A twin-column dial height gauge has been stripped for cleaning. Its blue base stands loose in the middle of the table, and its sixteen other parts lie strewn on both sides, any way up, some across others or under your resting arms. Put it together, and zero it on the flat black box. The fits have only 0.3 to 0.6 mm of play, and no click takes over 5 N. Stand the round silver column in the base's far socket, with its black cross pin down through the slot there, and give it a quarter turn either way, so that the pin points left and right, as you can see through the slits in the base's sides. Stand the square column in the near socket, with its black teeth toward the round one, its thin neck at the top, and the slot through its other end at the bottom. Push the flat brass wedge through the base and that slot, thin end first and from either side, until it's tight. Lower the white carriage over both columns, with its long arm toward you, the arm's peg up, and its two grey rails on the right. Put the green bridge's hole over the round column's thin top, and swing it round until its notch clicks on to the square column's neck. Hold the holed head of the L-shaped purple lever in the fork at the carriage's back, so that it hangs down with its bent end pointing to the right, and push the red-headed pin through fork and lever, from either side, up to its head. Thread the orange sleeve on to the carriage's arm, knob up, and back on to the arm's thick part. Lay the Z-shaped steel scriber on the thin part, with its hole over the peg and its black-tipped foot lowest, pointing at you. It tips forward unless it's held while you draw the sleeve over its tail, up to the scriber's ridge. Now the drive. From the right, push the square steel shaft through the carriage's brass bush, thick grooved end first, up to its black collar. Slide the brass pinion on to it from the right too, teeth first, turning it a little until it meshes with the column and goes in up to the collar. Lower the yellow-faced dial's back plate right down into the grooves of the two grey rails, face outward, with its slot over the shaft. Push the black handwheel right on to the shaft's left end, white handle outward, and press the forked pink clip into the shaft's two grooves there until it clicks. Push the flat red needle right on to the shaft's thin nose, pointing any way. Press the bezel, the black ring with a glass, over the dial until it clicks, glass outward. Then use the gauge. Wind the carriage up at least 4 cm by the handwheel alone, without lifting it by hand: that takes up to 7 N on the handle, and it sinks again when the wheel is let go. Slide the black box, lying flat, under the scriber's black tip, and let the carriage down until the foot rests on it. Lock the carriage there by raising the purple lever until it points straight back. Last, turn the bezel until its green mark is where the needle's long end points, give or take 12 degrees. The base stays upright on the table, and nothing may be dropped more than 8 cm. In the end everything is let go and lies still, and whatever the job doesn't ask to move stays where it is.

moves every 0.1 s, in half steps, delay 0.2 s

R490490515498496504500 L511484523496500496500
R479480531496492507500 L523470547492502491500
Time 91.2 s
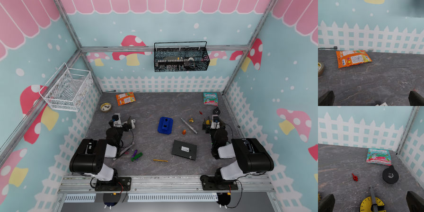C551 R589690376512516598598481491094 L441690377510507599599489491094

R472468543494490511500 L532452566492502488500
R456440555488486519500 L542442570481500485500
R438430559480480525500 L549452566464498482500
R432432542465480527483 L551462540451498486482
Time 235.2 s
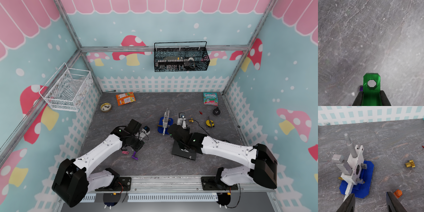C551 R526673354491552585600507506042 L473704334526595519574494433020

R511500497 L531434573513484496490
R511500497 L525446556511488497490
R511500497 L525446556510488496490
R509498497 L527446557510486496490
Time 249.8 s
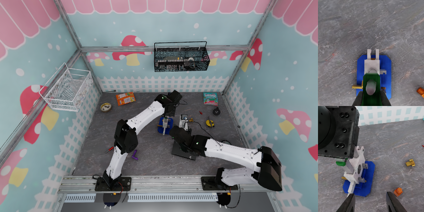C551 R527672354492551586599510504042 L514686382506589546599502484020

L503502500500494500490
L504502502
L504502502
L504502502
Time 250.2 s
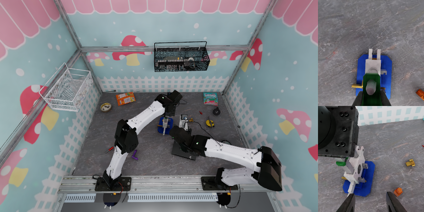C551 R527672354492551586599510504042 L514686382504589546599502488020

L504502502
L503502500
L503502500
L503502500
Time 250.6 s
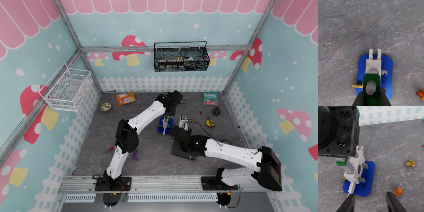C551 R527672354492551586599510504042 L514686382503589546599502489020

L503502500
L503502500500506497490
L501502501500514497490
L501502501500514497514
L503502500499512499513
L503500497497510497511
L500496497499508499500
L496496498499508501500
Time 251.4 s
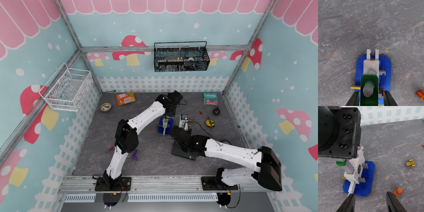C551 R527672354492551586599510504042 L515687382505588546599501486031

L496496496499508501500
L493470484499508501500
L492444471
L467430462493506504500
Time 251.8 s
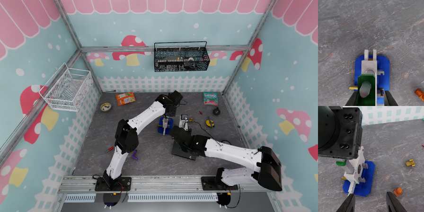C551 R527672354492551586599510504042 L516687382506589546599501484032

L442420459490508504500
L429428457486508505500
L417442450481510507500
L409456448480510508500
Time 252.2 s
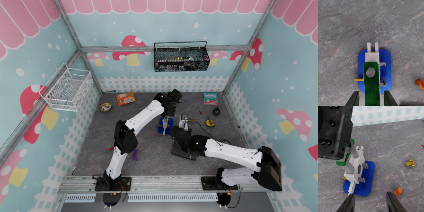C551 R527672354492551586599510504042 L511680377506591541598502479032

L410468442479512509500
L411476432476514509500
L414482430474514508500
L418486431473514506500
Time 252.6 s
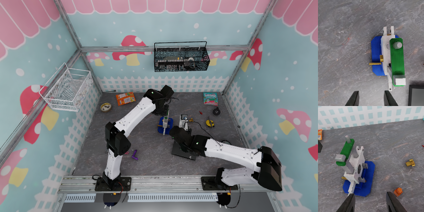C551 R527672354492551586599510504042 L499675371505594533597504475032

L421496426473512506500
L424506423472512505500
L429512422470512506500
L436524426472512505500
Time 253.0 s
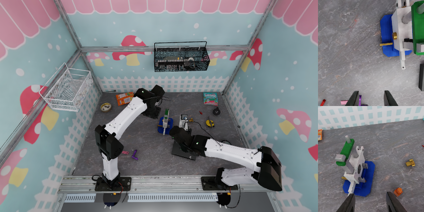C551 R527672354492551586599510504042 L487674361503598521595503469032

L444538429473510503500
L448546431473510503500
L458550441476508501500
L466554450480506499500
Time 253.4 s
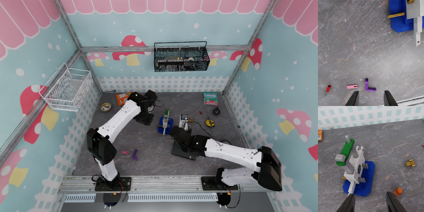C551 R527672354492551586599510504042 L477681350500600505593502464032

L469558452483504500500
L472560455484502501500
L474562458486502500500
L476560460489500500500
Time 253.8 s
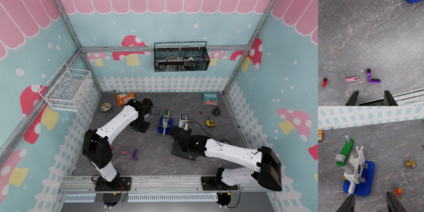C551 R527672354492551586599510504042 L472692342498600495592500461032

L476562460489500500500
L477558461490500501500
L478554465493498501500
L485534476
